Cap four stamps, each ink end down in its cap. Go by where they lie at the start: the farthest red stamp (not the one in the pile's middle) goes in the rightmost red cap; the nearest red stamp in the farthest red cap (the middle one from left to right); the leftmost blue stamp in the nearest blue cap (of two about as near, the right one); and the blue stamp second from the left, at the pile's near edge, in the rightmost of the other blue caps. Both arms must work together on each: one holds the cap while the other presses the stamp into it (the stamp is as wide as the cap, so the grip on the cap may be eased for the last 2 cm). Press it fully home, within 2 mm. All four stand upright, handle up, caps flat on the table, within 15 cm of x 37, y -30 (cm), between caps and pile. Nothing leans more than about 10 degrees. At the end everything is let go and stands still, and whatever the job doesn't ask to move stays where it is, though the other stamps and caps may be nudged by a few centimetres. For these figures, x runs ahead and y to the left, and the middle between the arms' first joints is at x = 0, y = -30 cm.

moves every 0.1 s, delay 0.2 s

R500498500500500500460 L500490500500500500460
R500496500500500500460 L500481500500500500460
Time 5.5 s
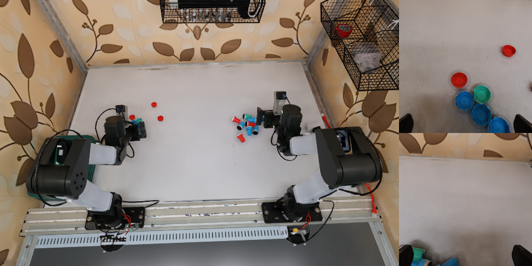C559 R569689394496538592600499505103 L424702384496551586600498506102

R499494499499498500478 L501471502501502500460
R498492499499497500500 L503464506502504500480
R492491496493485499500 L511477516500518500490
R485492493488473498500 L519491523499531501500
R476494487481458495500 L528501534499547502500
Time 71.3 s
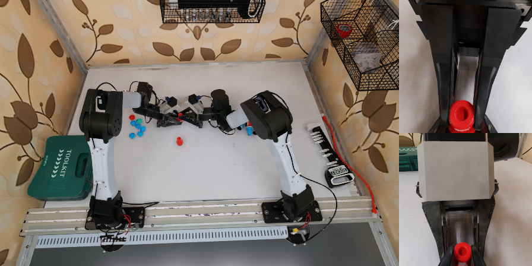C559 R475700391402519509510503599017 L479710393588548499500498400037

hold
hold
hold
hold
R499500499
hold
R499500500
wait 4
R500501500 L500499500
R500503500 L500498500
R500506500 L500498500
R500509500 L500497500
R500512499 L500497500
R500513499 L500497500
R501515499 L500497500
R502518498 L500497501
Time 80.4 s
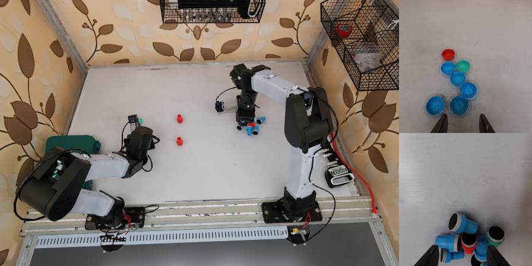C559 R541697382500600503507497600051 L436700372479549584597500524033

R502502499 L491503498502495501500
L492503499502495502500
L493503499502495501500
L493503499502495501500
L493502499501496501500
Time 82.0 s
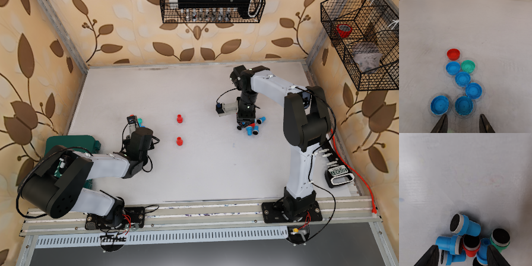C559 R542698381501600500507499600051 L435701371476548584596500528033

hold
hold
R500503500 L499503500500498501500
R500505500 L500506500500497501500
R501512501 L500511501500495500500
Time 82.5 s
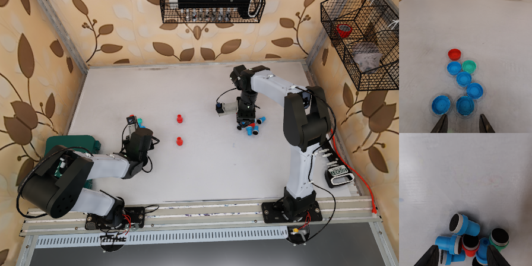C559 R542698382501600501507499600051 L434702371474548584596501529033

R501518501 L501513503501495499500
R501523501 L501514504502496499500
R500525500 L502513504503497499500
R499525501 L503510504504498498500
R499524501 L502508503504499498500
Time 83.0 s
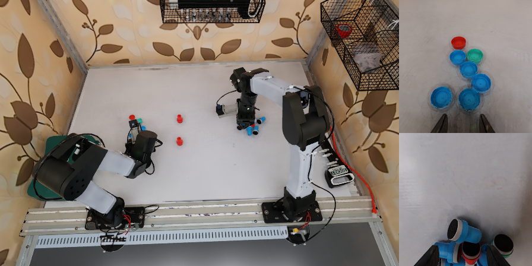C559 R543703381501600499507500600051 L434709371470550581594503533033

R499521501 L501502502503500498500
R499518502 L501500500
R499510502 L499500505
R499503501 L497499511
R499502501 L497499514
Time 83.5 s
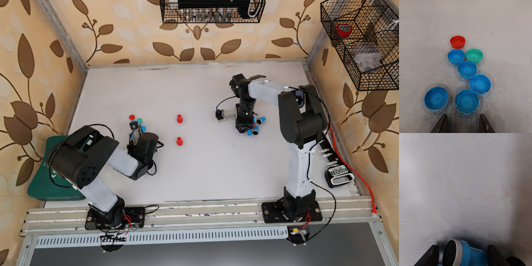C559 R543709381501600500507500600051 L434710372469547583594500535033

R499502501 L498499517
R499502501 L502499514499503500500
R499502501 L504499510499503500500
R499502501 L504499506499503500500
R499502501 L504500505
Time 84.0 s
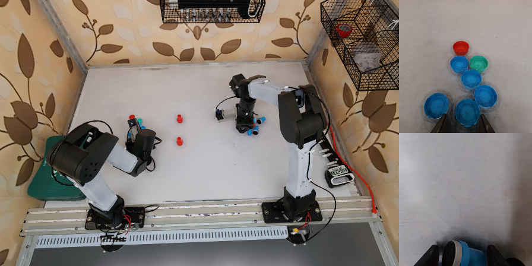C559 R543709381501600500507500600051 L432710375469547582593500536033

R499502501 L503500505
L503500505
L503500505
L503500505
L503499505
L502499504
L501500502
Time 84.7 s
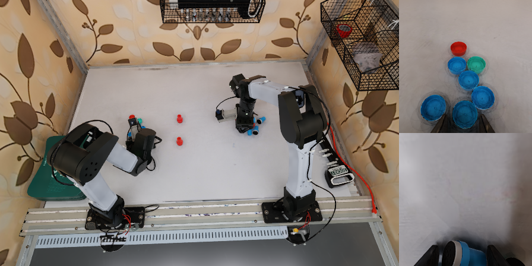C559 R543709381501600500507500600051 L432709376470547583594500535033

hold
hold
R500502500500500500492
R500502500500500500492 L500501502
R500502499500500500489 L499501502499500501493
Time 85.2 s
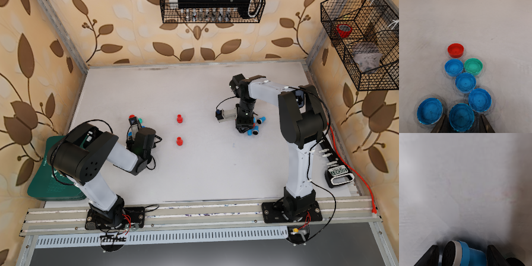C559 R543709382501600501507499600046 L433709376470548583594500534033

R501502498499500500493 L500501502500500501493
R501502497499500500489 L500501501500500500489
R501502497499500500490 L500501500500500500493
R500492497499500500491 L500499500500500500495
R501483497499500500491 L500499500500500500495
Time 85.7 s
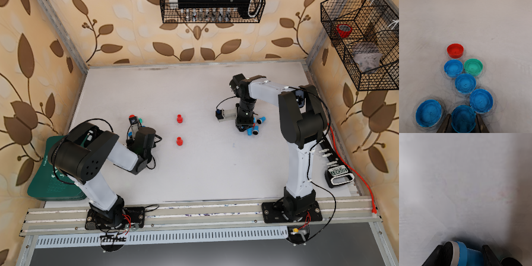C559 R543709382501600501507499600040 L433710377470548583594500534024

R500464498 L500485500500500500495
R500445498 L500471500500500500505
R499443498500497500490 L500459501500501500500
R500451494500494500490 L500457500
R498468484498478499490 L509478496496514502500
R495481478497462498490 L518498493494525504500
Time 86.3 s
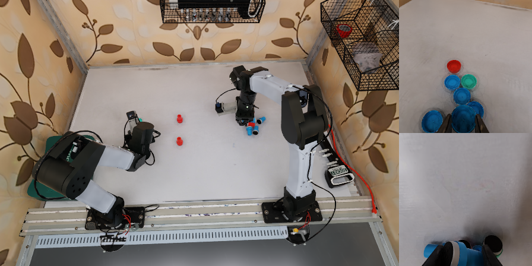C559 R542697384500600503503497600040 L434695379473543586595496532024

R490492476498446499490 L534509493494544505500
R487501474499436499490 L549509495496559504500
R489511479500443500490 L562500498500571501500
R490518488501454501490 L573491500503578498500
R493516497503471502490 L579490497504582498500
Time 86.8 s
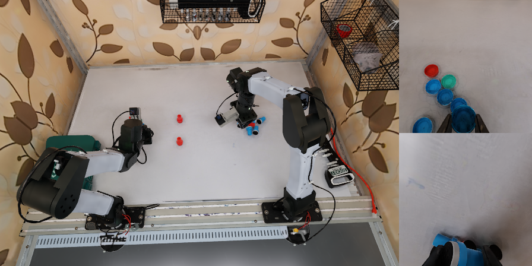C559 R540700377501600498450503587040 L441698379509552585599500490024

R495513502503483502490 L581488494505584496500
R495512503503491501490 L578492486504584496500
R496513502502495501490 L572499477502583495500
R497511499 L559513470499571495500
R498508498 L546524465497560495500
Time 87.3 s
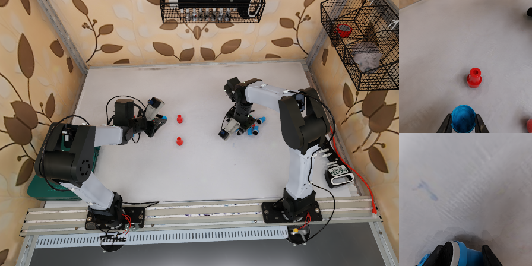C559 R539708377500600501431499573040 L467697388574551544550502414024

R498500498499499499518 L529529460494540495500
R498495497498499499518 L518525462494525495500
R499492496498499499514 L509518469495514495500
R501489494497499498500 L507515479497508495500
R501476494497499498500 L506515483496506496500
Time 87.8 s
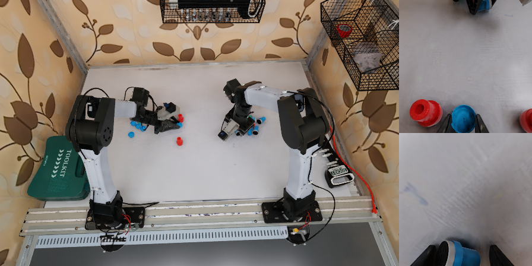C559 R538709377499600503431497572056 L477707384586551505505502400024

R500463495 L506515484495504496500
R500448496498500499500 L506507487496504496500
R501439493498501499500 L505505487495503497500
R502447491499514497500 L504503486495503498500
R503461488499527496500 L504500486494502499500
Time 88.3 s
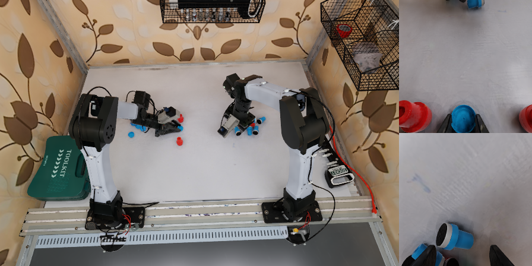C559 R537698380499600503431497572056 L478709383587548503502503400024

R503477487499546493500 L504500486494502499500
R502485489499560492500 L504500486494502499500
R501486494500570490500 L504499486494502499500
R501490496499575489500 L504499487494502499500
R502496495496578488500 L504500487494502499500
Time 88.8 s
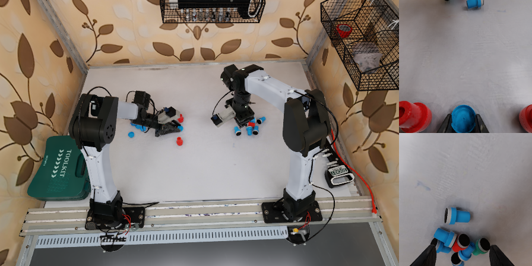C559 R535691379505600504481497598056 L478709383587548503502503400024

R504497492494579488500 L504499487494502499500
R504495490492579488500 L504499487494502499500
R503493489491579488500 L504499487494502499500
R503494488491578491488 L504499487495502499500
R503497487491576494488 L504499487495502499500
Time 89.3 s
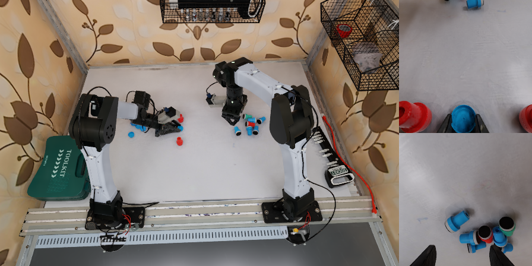C559 R532692380513599491565498576054 L478709383587548503502503400024

R507506487490560495492 L504499488495502499500
R507515491489545495500 L504499489496502499500
R504516493491527496500 L504499490496502499500
R503514493493516497500 L504499490496502499500
R501504494496509498500 L503499491497502499500
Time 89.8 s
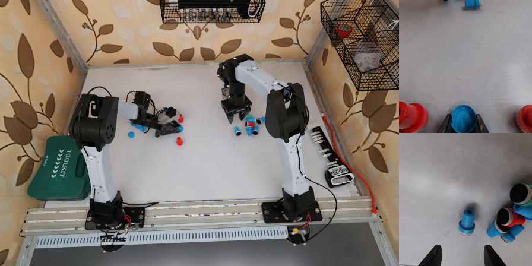C559 R534697380508597477597499526045 L478710382588548502501502400024

R500499495498505499500 L503499491497501499500
R501497496498503499500 L503499492497501499500
R501497496498502499500 L503499491497501499500
R502497495498502499500 L503499491496501499500
R502497495498502498500 L503499491496501499500
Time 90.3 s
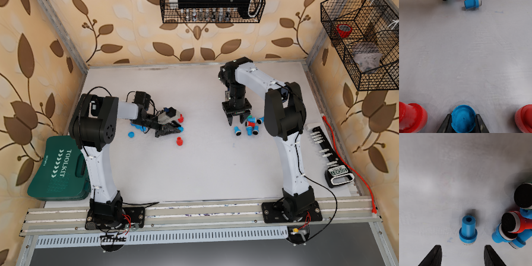C559 R533699380506597475598499520045 L478710382588548502501501400024

R502497495498502498500 L503499491496501499500
R502496496498502498500 L503499491496501499500
R502496496 L503499491496501499500
R502496496 L503499491497501499500
R502496496 L503499492497501499500
R502496496 L501499495
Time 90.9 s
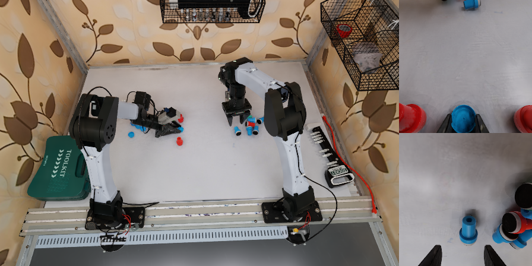C559 R533699380506597475598499520045 L479710381588548501500500400024

R502496496 L500499497
R502496497 L500499498
R501497497
R501498498
R501498498
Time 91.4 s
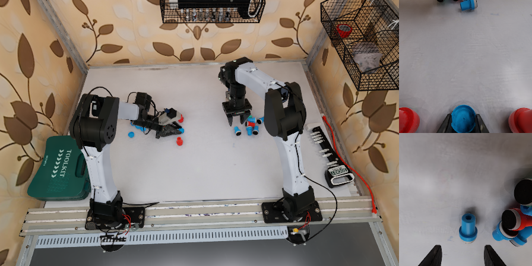C559 R534698379507596474598498519045 L479710380588547500500499400024

R501498498
R501498498
R501498498
R501498498
R501498499
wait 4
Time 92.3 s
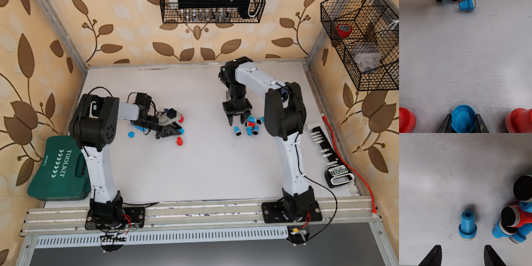C559 R534698379507596473598498518045 L479710379588547499500498400024

R501503500
R502506500499500500500 L500499502
R504512500496500500500
R506519500494500499500
R505523500492499499500
R504522499492499499500 L500499502
R502519499494499500500
R501517498496499501500
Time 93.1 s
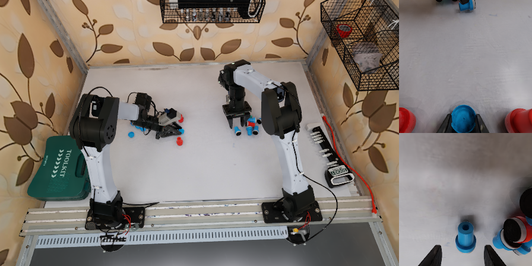C559 R535704379510594467598496518045 L479710379588547499500498400024

R500515499
R500515500
R500510500
R500506499
R500503499
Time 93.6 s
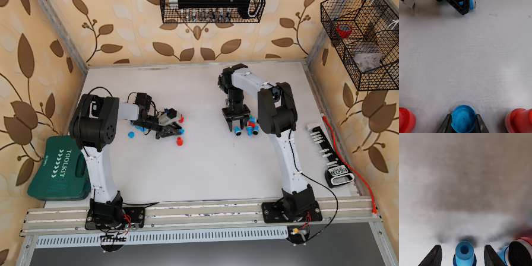C559 R535708378510593464598496519045 L479710379588547499500498400024

R500503499
R501503499
R501503499
R500503499
R500503499
R500503499
R500503499
R500503499
R501503499
R501502500
R501502499
R501502500
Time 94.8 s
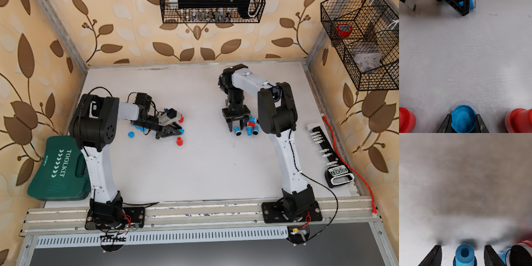C559 R535708378509593463598498519045 L479710379588547499500498400024

R501502499
R501502499
R501503500500499500479
R501503500500499500479
R500504500500500500481
R500504500500500500491
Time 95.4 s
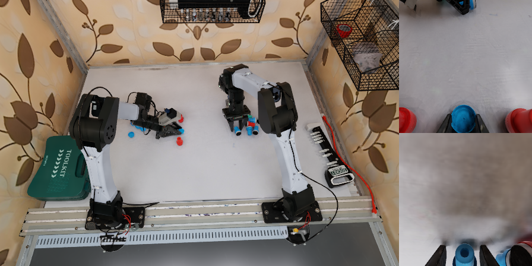C559 R535708378509592463598498519025 L479710379588548499500498400024

R499504500500500500488
R499504500500500500492
R499504500501500500493
R500504500501500500493
R500504501
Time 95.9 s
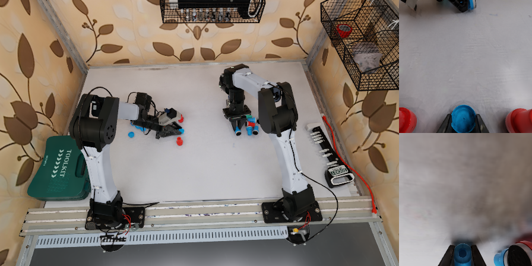C559 R536708378509592463598498519017 L479710379588548499500498400024

R500502501
R500501500
R500488501505500501490
R500476501509500501490
R499459502516500503490
R498442506524500504490
R491438509531496506490
R484443511535492507490
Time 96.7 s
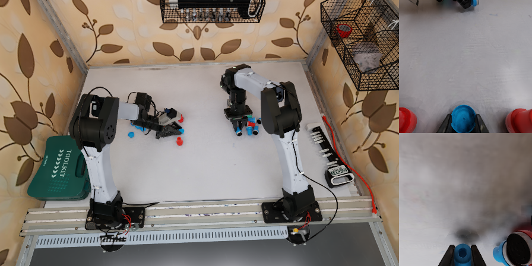C559 R536703377507595469598499519017 L479710379588548499500498400024

R469463511544482512490
R458480514553474516490
R447487519562468526490
R436481533570465535490
R427471544573464547490
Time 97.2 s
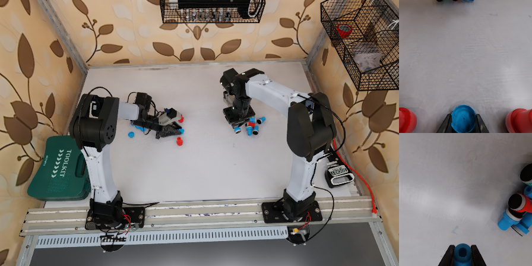C559 R530694368494599511591501541017 L479710379588548499500498400024

R418463545574462556490
R412457537570458563490
R407449529567453569490
R404444522557448565490
R403445512548443560490
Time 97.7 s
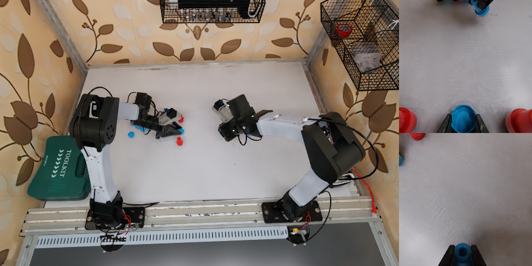C559 R512700376446571545571509570017 L479710379588548499500498400024

R408448502539441551490
R414449495533442541490
R434456493528455530490
R458462494523472521490
R474474494518483515490
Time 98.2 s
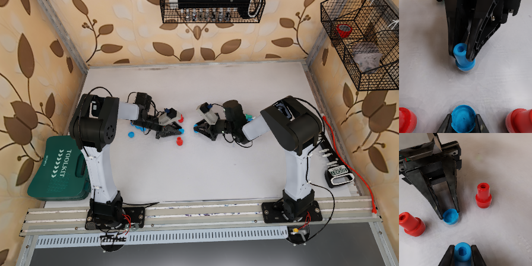C559 R488700378408534519525515595017 L479710379588548499500498400024

R482490495512490509490
R488490497509494507490
R490483501509496507490
R491478502510497507490
R491479503509498506490
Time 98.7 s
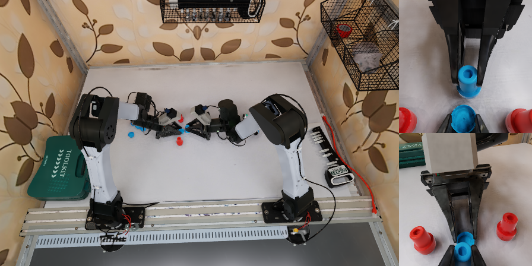C559 R483700376404525509512510599017 L479710379588548499500498400024

R492481502508498505490
R492482502508498505490
R492482502508498505490
R492482502507498505490
R492482502507498505490
R493482502507498505490
R492482502507498505490
R492482502507498505490
R493482502507498505490
R492482502507498505490
R493482502507498505490
R493482502507498505490
R493482502507498505490
R493482502507498505490
R493483502507498505490
R493484502507499505490
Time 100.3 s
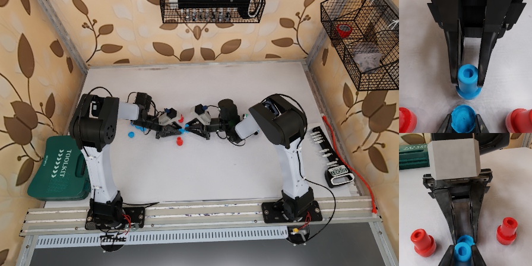C559 R482699376403523509511508599017 L479709379588548499500498400024

R495487502505499504490
R497491501504500503490
R498493501503500502490
R498494501503500502490
R496495501
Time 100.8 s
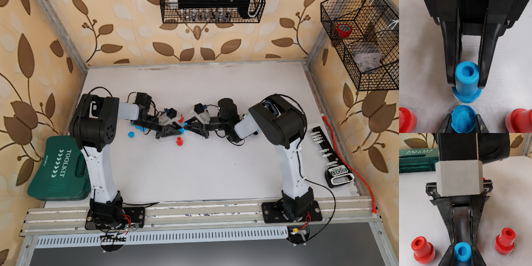C559 R481696376403520509510504599017 L479709379588548499500498400024

R494495501
R490498502
R487501503503500501490
R489506504
R493509504
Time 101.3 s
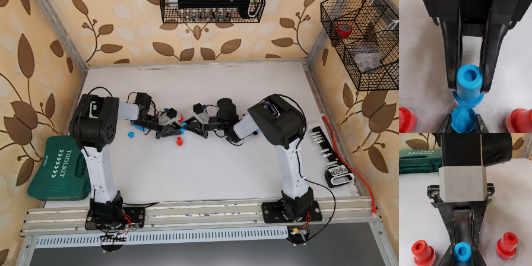C559 R479696376402520508508503600017 L479709379588547499500498400024

R497507504502502501490
R499504505502502501490
R499503504
R499503503
R500502503
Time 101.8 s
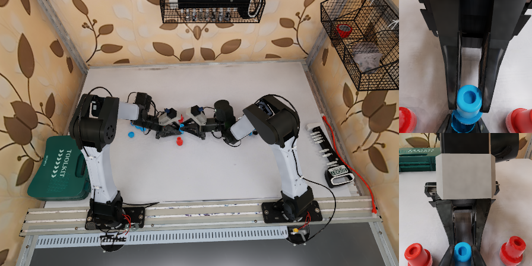C559 R478699376402519507508502600017 L479710379588548499500498400024

R500502503
R500502503
R499502503
R499502503
R500502503
R500502503
R500502503
R500502503
R500502503
R499502503
R499500502
hold
R499498501
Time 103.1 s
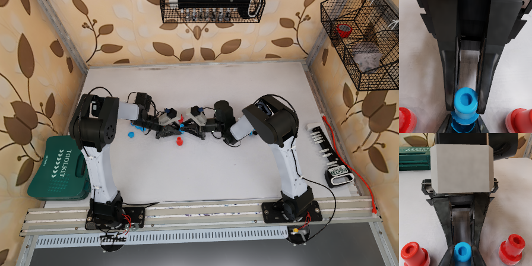C559 R478700377402519508509502600017 L479710379588548499500498400024

R499498501
R499498501
R499498500
R499497500
R499497501
R499497501 L500500500500500500514
R499497500 L500500500500500500513
R497498500 L500500500500500500508
R496499500
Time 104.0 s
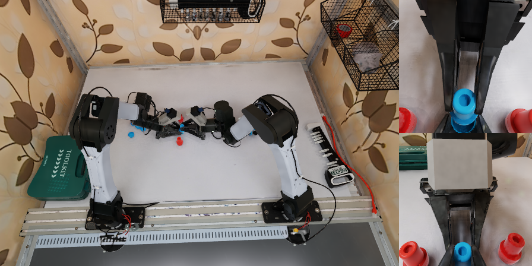C559 R478700377402520509509502600017 L479709379588547499500498400037

R495500500
R496499501
R497498501
R498497501
R498497501
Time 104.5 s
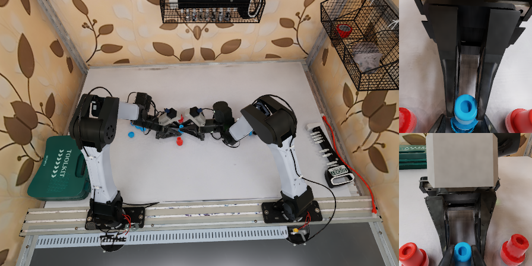C559 R477701377402520509509502600017 L479709379588547499500498400037

R498497501
R498497501
R498498501
R498497501
R499497500
R499498500
R499498500
R499498500
R499498500
R499498500
R499498500
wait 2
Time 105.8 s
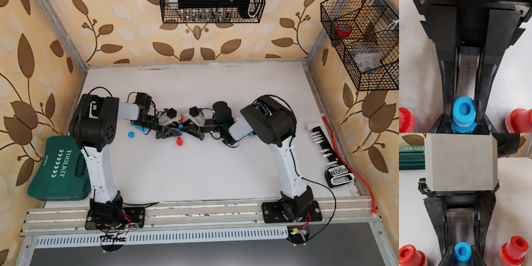C559 R476700377402519509509502600017 L479709379588547499500498400037

R500500500 L500499500
R500501500
R500505500 L500498500
R500509500 L500497500
R500512500 L500498500
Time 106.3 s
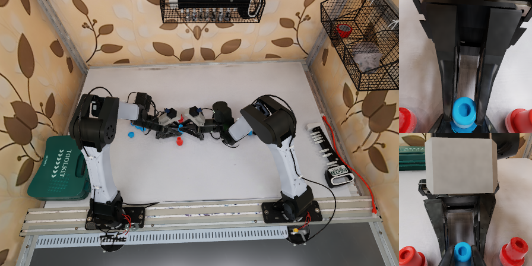C559 R476701377402519509509501600017 L479709379588547499500498400037

R500513499 L500498500
R501516499 L500498500
R502518498497501499490 L500498500
R502517498496501498490 L500498500
R503517497495500497490 L500498500
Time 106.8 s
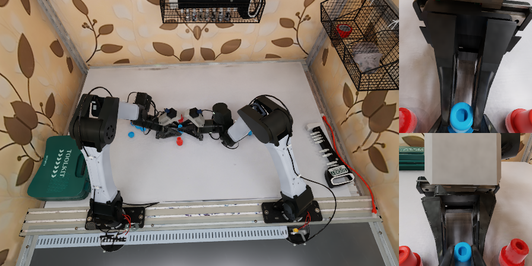C559 R475701378402515510509498600017 L479709379588547499500498400037

R503514497496500497490
R503514497495500496490
R503509497495500496490
R503504497495500496490
R503502497495500496490
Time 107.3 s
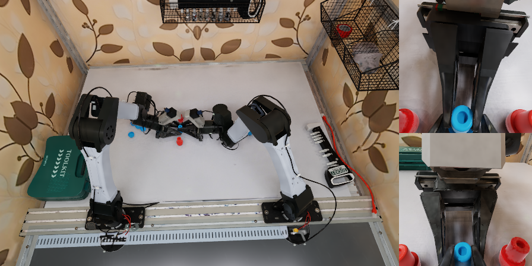C559 R475702378402515510510498600017 L479709379588547499500498400037

R503501497495500496490
R503501497496500497490
R503501497496500497490
R503501497496500497490
R503501497496500497490
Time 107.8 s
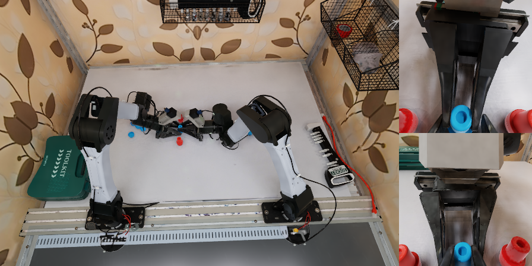C559 R475702378402516510510499600017 L479709379588547499500498400037

R503501497496500497490
R503501497496500497490
R503501497497500497490
R503501497497500498490
R503501497
R502501498
R502500498
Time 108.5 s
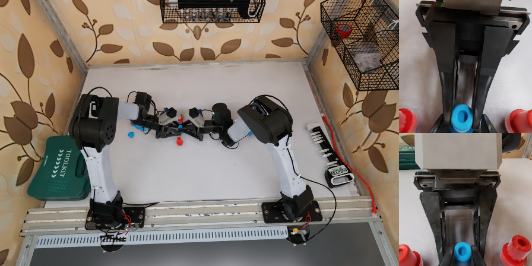C559 R476702377402518509510501600017 L479709379588547499500498400037

R502500498
R502501498
R502501498
R502500498
R502500498
R502500498
R502500498
R502501498499500499515 L500500500500500500513
R502500498499500499515 L500500500500500500513
R506499500500500499512 L500493500500500500508
R509494503 L500486500
R519483503 L495471500
